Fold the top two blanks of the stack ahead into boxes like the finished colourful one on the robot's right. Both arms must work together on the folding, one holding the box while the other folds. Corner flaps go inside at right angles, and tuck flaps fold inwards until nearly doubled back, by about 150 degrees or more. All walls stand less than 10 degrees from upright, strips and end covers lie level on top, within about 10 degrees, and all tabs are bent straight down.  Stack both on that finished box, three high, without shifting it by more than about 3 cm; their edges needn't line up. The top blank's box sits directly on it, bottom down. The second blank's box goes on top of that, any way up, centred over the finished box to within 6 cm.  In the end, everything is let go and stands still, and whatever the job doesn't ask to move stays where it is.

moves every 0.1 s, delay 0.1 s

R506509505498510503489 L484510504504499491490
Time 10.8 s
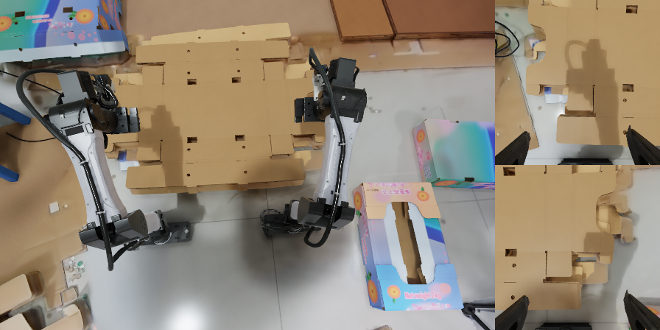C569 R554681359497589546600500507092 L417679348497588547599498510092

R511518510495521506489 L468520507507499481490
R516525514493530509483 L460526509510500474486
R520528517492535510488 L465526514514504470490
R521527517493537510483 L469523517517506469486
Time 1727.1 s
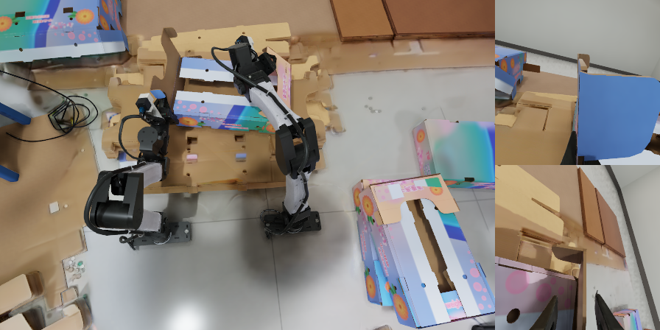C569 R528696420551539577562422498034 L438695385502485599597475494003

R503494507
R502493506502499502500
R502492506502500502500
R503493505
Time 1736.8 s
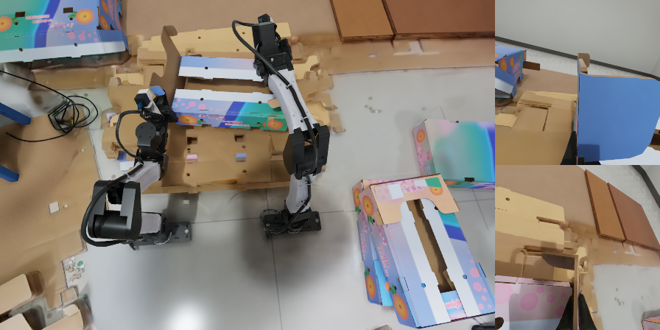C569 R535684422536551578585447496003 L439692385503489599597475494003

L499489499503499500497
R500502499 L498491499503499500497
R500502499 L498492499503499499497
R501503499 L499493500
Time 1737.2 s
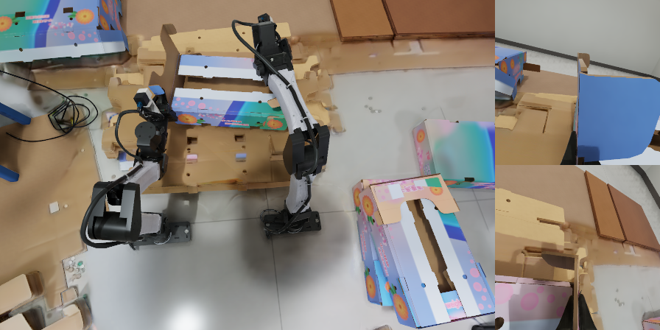C569 R535683422536551578585448495003 L438691385503488599597476495003

R501503499 L499494500
R501503499 L499496500
R501503499 L499497500
R501503499
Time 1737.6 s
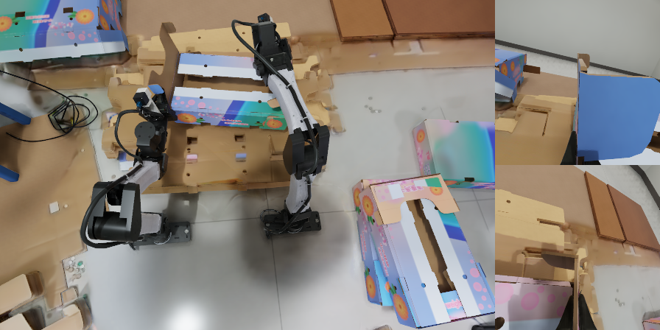C569 R535683422536551578585448495003 L438690385502487599597476494003

R501503499
R501503499
R501503499
R501503499
R504501496499502500498 L502499500500501500497
R508498492 L504496499500502500497
R514493485500505500498 L508492499499504500497
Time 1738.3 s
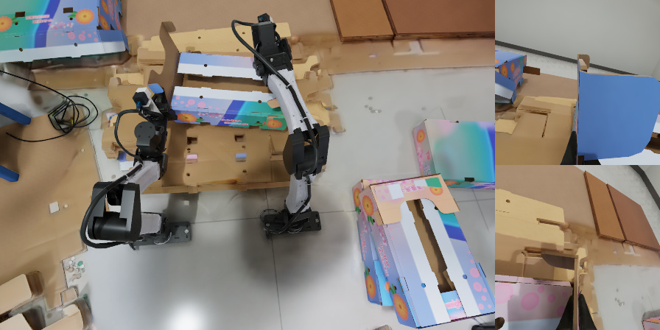C569 R535683422536551578585448495003 L438689385502486599597475494003

R520488479500506500498 L511489499499506500497
R527478471501508500498 L516484499500508500497
R530468466503509501498 L520482499500510500497
R525471473504507501498 L517488499500508500497
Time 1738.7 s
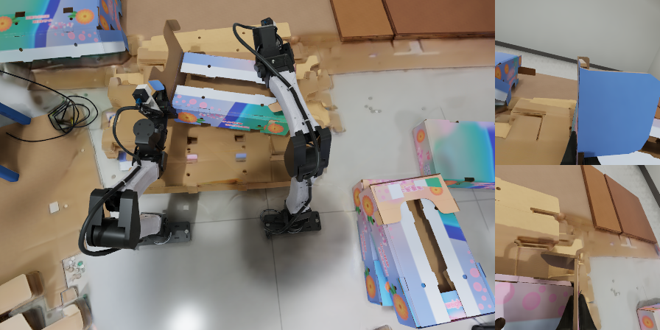C569 R539683417541553574584446492003 L441684385507486599596475490003

R525472473504507502498 L517490499499508500497
R527476470502507501498 L520493499497509500497
R523480475502506502498 L517497500497508501497
R524475473504506502498 L518493499499508501497
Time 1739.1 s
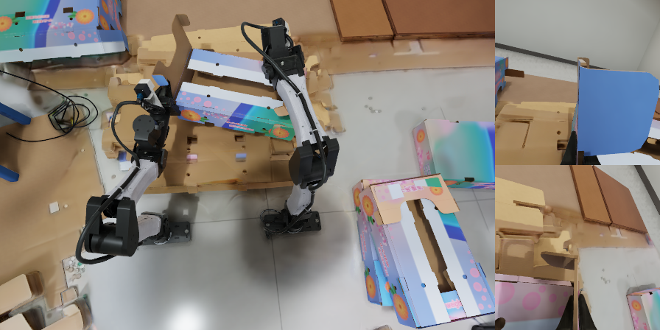C569 R546678409547553571583446486003 L446679384514485598595475483003

R526474469504507502498 L521492499498509501497
R523479474503506501498 L518496499497508501497
R523476472503506501498 L519494499498508500497
R525477469503507501498 L523494498497509500497
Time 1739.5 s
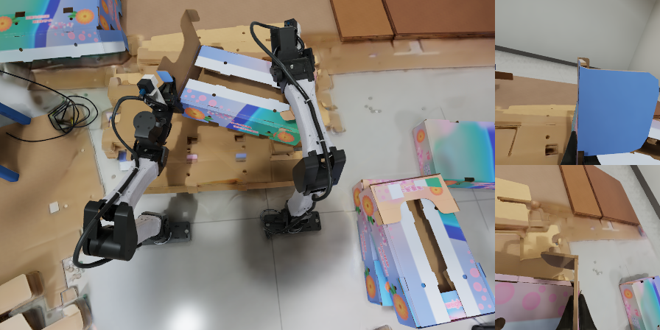C569 R553673401551552568582446480003 L451674384520484597594475477003

R522480474503506501498 L519499499497508501497
R523476472504506501498 L520495497498508501497
R525477469503507502498 L524495496498509501497
R522480474503506501498 L521499497497507501497
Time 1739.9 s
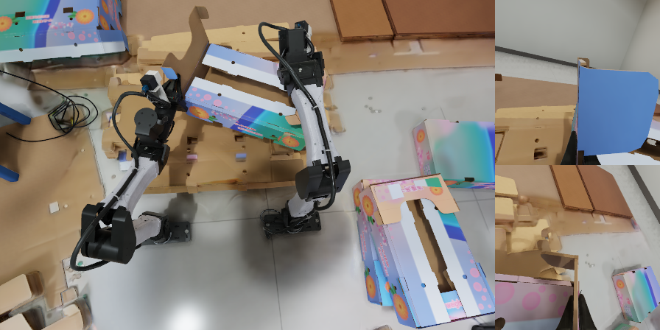C569 R559669394556553564580446475003 L456670383526485595592474471003

R523477473505505501498 L522496496498507501497
R526476470505506501498 L525493494498508501497
R523480473504505501498 L522498495498507501497
R524481471504505501498 L524500494497507501497
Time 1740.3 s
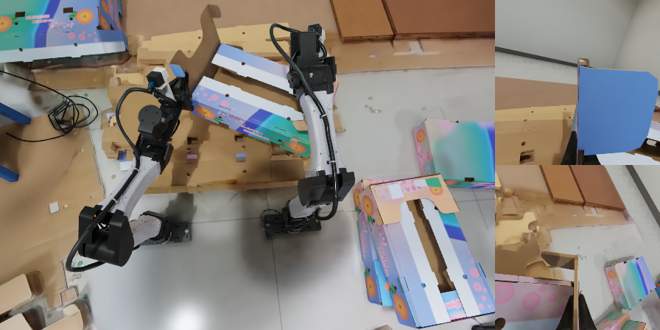C569 R566665386559553561579446470003 L463666381532484594590474465003

R526483469503506501498 L526501494496508501497
R522486474502505501498 L523504496496507502497
R522485472503505501498 L524503494497507501497
R525486470503505501498 L528504493497508502497
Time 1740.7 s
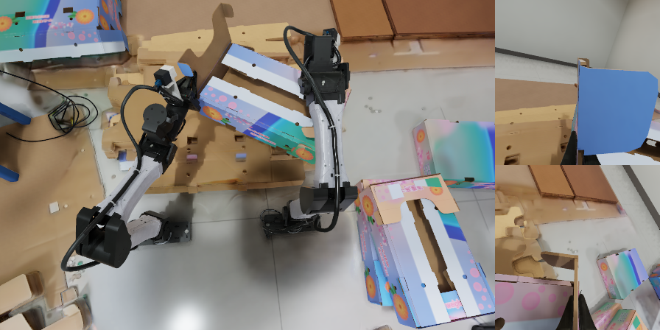C569 R573661378563553557577446466003 L470662379537484592588473460003

R521488474503504501498 L524505494497507502497
R522489471503505501498 L526505493497507502497
R525492469502506501498 L529508493496508502497
R521494474502505501498 L525510495496507502497
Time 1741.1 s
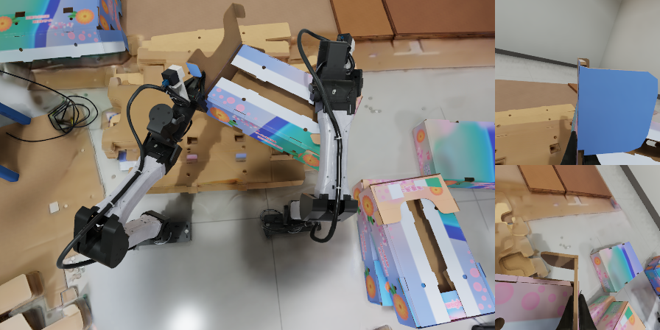C569 R580659370565553554575447461003 L477660377541484590586473456003

R522493472503505501498 L527509494497508502497
R525494469502506500498 L531511494497508502497
R521496475502505500498 L528512496497507503497
R521495473502505500498 L530512496497508503497
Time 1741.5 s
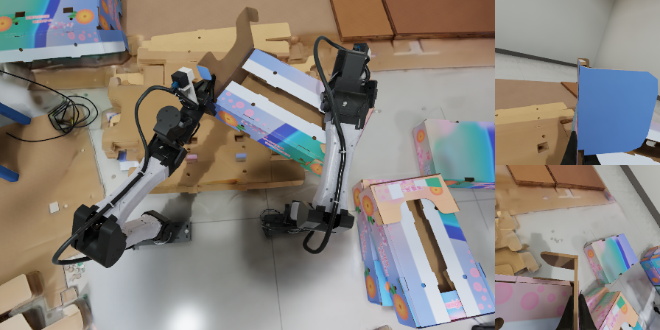C569 R588658361568553551574448457003 L484659374546484587583472451003

R524496471502506500498 L533513496496509503497
R520496476502505500498 L529514497496508503497
R521495475502505499498 L531513496497508503497
R524496472502505499498 L534513495497508503497
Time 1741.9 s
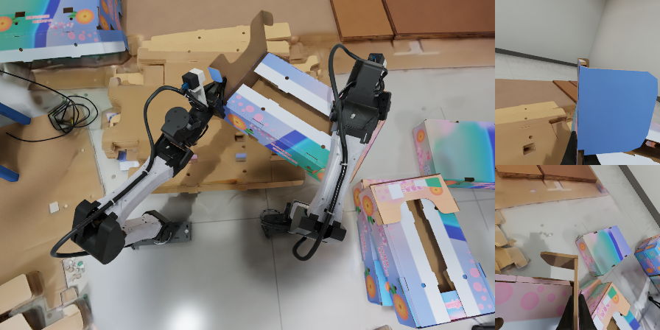C569 R594657353570553547571448452003 L491658371551484585580472447003

R520496476502504499498 L531515496496508503497
R520494475502505499498 L532513495497508503497
R522494473502505499498 L535513494497508503497
R519495477502504499498 L531515496497507503497
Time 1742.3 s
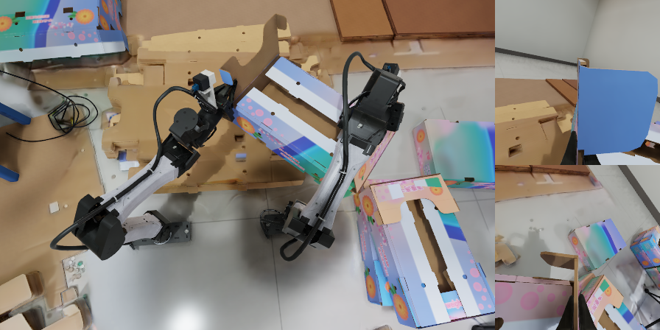C569 R601657344573554542568448449003 L499658369555484582577472442003

R519495476502504499498 L532515495497508503497
R522495473503505499498 L535514494497508503497
R518495477503504499498 L531514496497508503497
R518495476502504499498 L533514495497508503497
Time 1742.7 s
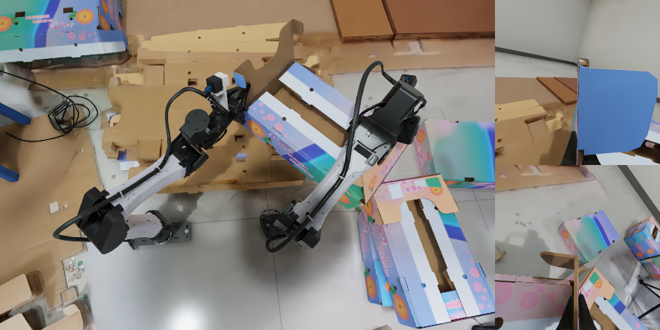C569 R608657335575554538565448444003 L508658366560484578573471438003

R521494473503505499498 L537514493497508503497
R518494477502504498498 L533516494497508503497
R518494477502504498498 L534516494497508503497
R521494474503504498498 L537516493497508504497
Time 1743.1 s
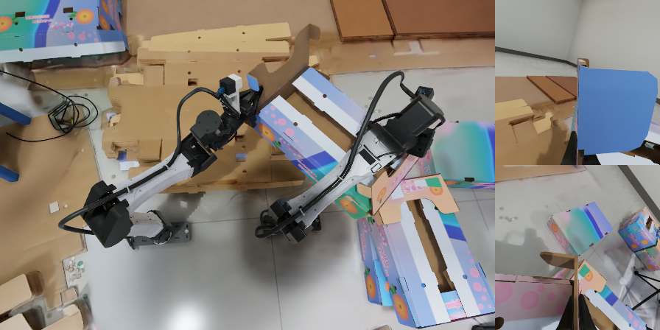C569 R615657327577555533562449440003 L516657364565484575569471434003

R518494478503503498498 L534517494497507504497
R519495478502503498498 L535519494497507504497
R522495476503504498498 L538520493497508504497
R518495480502503498498 L534521494497507504497
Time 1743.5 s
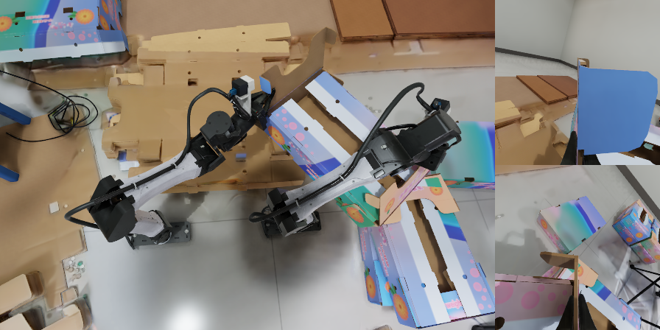C569 R621657318579555529558449436003 L525656361569483571565471430003

R519494478502503498498 L536521493496508504497
R522492474502504498498 L539519492497508504497
R518491479502503497498 L535518493497508504497
R519490477502504496498 L537520492497508504497
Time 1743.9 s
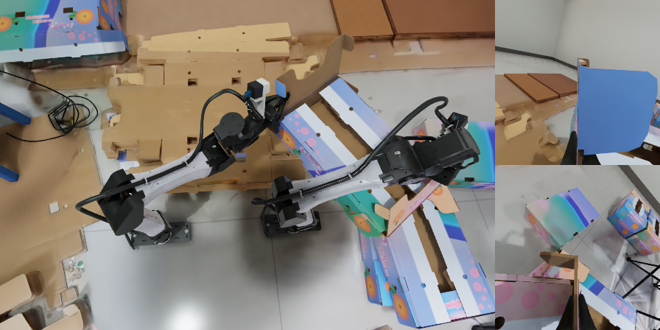C569 R628659309579556524555451432003 L534657358573484566561471426003

R521487472502504495498 L540519490497509504497
R518487477501504495498 L536520491497508504497
R519487476501503496498 L538523491497508505497
R521486472501505495498 L542522489497509504497
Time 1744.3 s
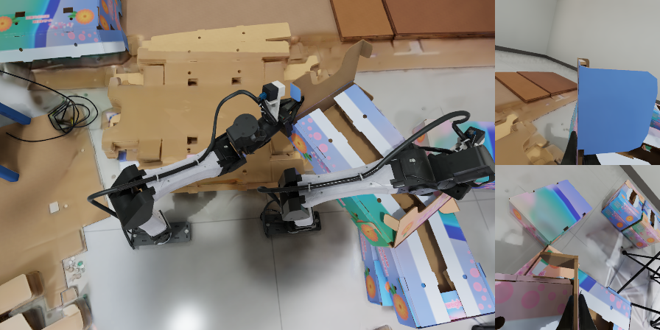C569 R634659301580556520551452429003 L543656355576483562556470423003

R518485475501504495498 L537521490497508504497
R518487475500504495498 L539524490497509505497
R521486470501505495498 L542523488497509505497
R517486475500504495498 L537523490498508505497
